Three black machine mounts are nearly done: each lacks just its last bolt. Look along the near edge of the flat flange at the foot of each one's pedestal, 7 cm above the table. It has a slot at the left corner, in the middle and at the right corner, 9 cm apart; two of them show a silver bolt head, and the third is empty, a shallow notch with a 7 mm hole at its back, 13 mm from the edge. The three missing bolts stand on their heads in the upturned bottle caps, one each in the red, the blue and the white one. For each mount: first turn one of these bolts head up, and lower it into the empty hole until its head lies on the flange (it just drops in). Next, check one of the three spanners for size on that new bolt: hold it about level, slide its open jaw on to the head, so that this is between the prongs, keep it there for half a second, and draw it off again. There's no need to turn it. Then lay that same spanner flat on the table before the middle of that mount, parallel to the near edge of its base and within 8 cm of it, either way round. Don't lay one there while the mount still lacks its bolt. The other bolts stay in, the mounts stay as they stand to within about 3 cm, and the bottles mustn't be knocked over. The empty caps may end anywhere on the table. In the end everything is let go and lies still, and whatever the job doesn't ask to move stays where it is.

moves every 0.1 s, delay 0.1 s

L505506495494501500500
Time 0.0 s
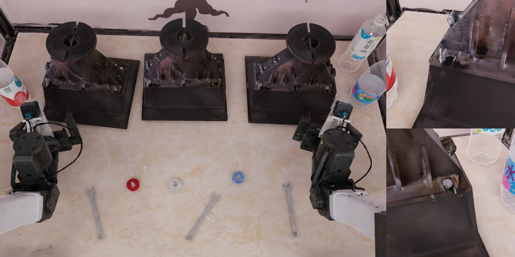C564 R586692353528535589595499470093 L414693354479531593598502521093

L510513490489501501500
L515512486486502501495
L518509484485503501495
L519508482483503502493
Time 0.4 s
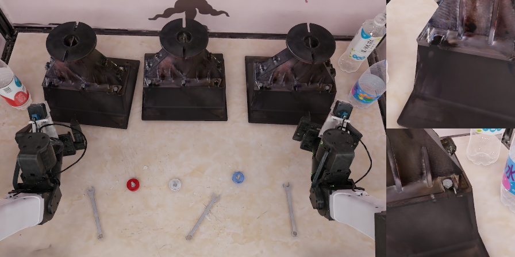C564 R586692353528535589595499470093 L418696351482539590598505518090

L521508481481503502500
L526510476478504502493
L528512471475504503495
L535513463470506504489
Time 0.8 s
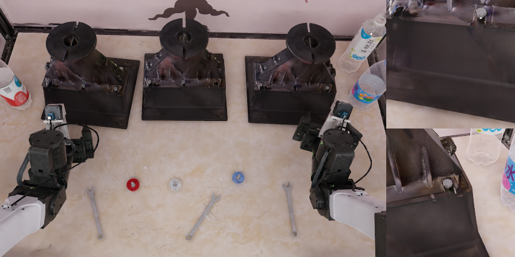C564 R586692353528535589595499470093 L427697345488553584599509509081

L541513458466507505491
L549510452462509505486
L553509447459510505490
L555509444457510505486
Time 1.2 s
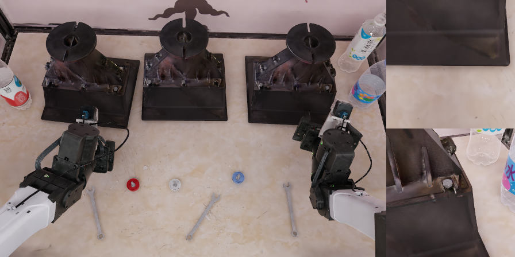C564 R586692353528535589595499470093 L446696337497574568599512491065

L556512442455510505490
L556511441454510505485
L558508442455510504490
L558509449459510504487
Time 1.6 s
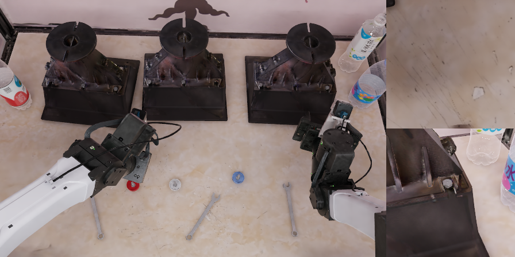C564 R586692353528535589595499470093 L469696325503593535595509470046

L557511455464510503491
L539519470475506503494
L523525483484502502500
L505524489490499503500
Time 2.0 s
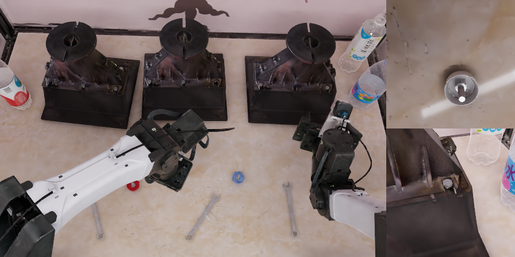C564 R586692353528535589595499470093 L490701316504600508590499456035

L498520494494498503500
L497512495496498503500
L496509495496499503500
L495507494496499503500
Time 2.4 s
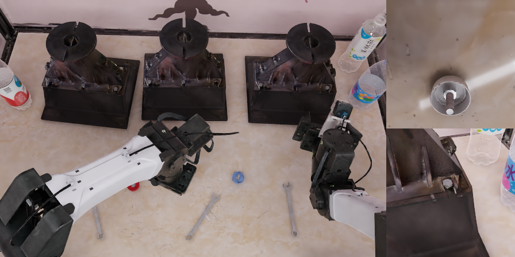C564 R586692353528535589595499470093 L491705316503600504590499457035

L494507494496499503500
L495505494496499503500
L494505493496499503500
L495505494496499502500
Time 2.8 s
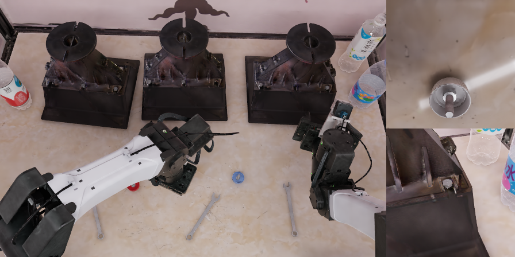C564 R586692353528535589595499470093 L491706316503600504590499457035

L496503495497499502500
L496502496
L496501497
L497501499
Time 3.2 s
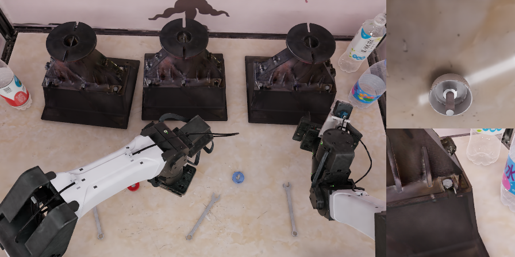C564 R586692353528535589595499470093 L490707315501600501590499457035

L498500500
hold
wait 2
L503506508
L508512515501500499500
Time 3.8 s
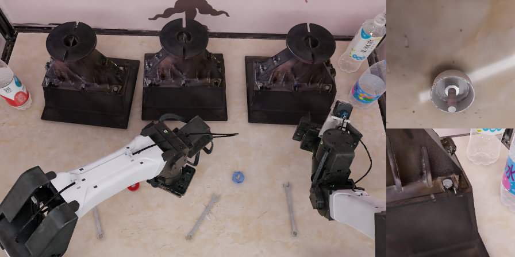C564 R586692353528535589595499470093 L490707314500600501591500457035

L508515515
L510512514503501497500
L510506511504501496500
L508504508504501497500
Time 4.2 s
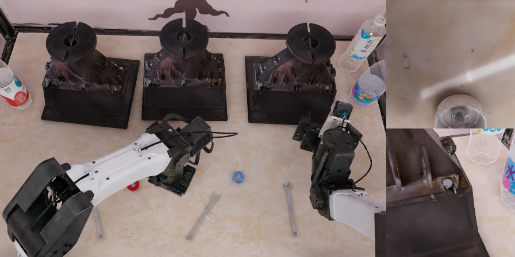C564 R586692353528535589595499470093 L490713316498600499591501459035

L505506505502501498500
L503507503
L503505502
L503503503
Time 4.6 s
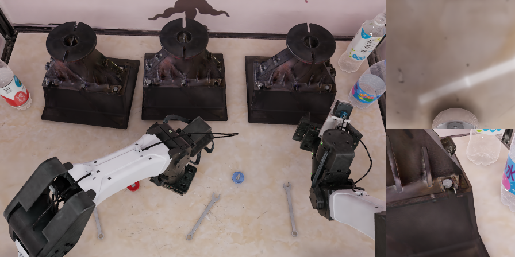C564 R586692353528535589595499470093 L491714317500600500591500459035

L503501503
L503500503
L503500503
L503500503
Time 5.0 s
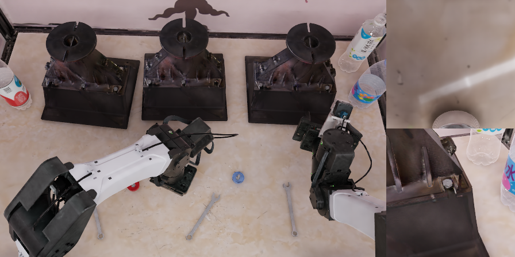C564 R586692353528535589595499470093 L491715317500600500591500459035

L503500503
L502500502
hold
hold
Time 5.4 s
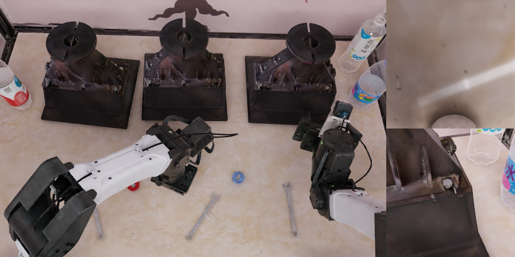C564 R586692353528535589595499470093 L491715317501600501591500459035

hold
hold
L500500500500501500466
L500500500500500500466
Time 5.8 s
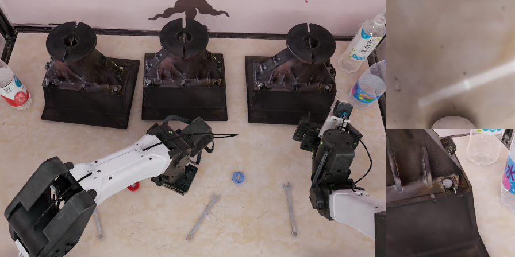C564 R586692353528535589595499470093 L491715317501600501591500458024

L500500500500500500487
hold
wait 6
R492504496496496504500 L500494500501500499497
R484509491492493508500 L500488500502500498497
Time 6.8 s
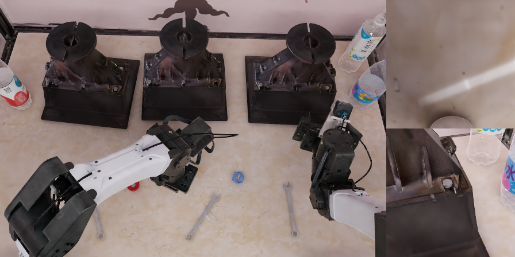C564 R586692353528535589595499470093 L491715317501600501591500458004

R472507485489488515495 L503475503506500494497
R462502481489485521494 L506463507510501490497
R448495475487481531490 L511440518520505481497
R437492471486478538493 L516424528529508472497
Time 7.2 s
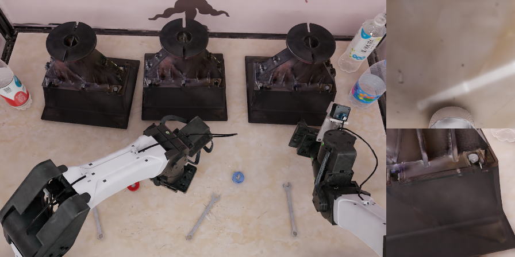C564 R580693349514545588598509480087 L491711318504600504590498457004

R430484469485475543490 L518416535536512467497
R426478468486474546493 L520414539540515465497
R426474468486473547489 L521422535541518466497
R426470468487472547492 L521428531541519467497
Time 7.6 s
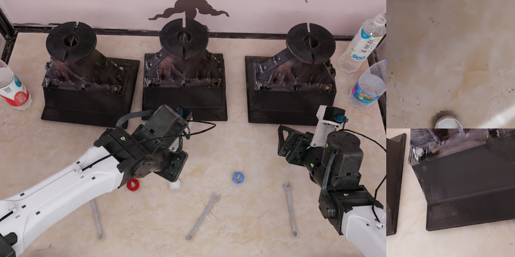C564 R561688341475551582589546499074 L493690325534589531584486447004

R428465468489471546489 L519439522539518470497
R429459469492471546493 L518443517537517472497
R432456469494472545490 L517448511535515474497
R435459468494472544493 L516450508533514475497
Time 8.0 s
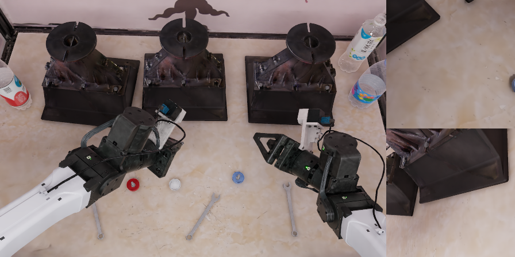C564 R540681333435538566559580511061 L494681330559566546572484432004

R446470470492476538492 L515453505531512477497
R455473474492480533495 L514454503530511478497
R465473479494484528495 L512456500529510479497
R471474482496487525500 L510457498528509480497
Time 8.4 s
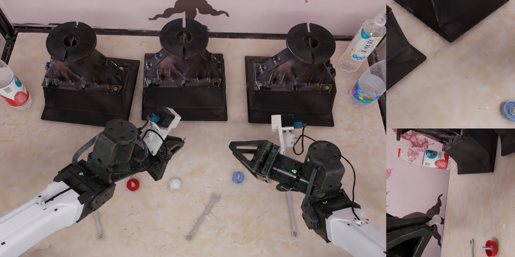C564 R523677326413517546524596510051 L496680331573546551563486423004

R476483485494490520500 L509458498527509480497
R479491486491491517500 L508459497526508481497
R487491490494494512500 L507463497525508482497
R494491494497496508500 L507468495523508484497
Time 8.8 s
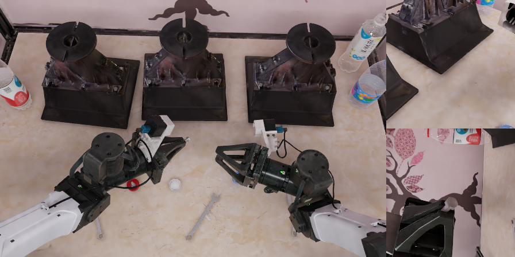C564 R515677322407505537506600501050 L497677330581527552556490418004

R498489496501498505500 L506469495522507484497
R498491497502498503500 L505468494522507484497
R498495497 L504476495519506486497
R498496497 L502483495515505488497
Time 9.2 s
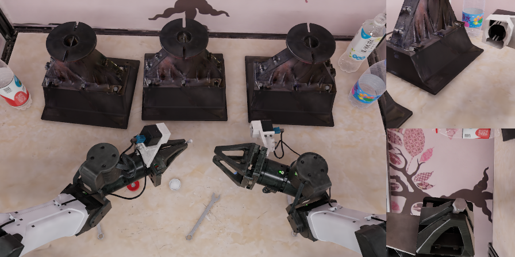C564 R514675321406501535501600500050 L498677329586513550551495414004

R499497498 L502482496512504491497
R499499498 L501478496510503492497
L501473497509502492497
L501477497508502494497
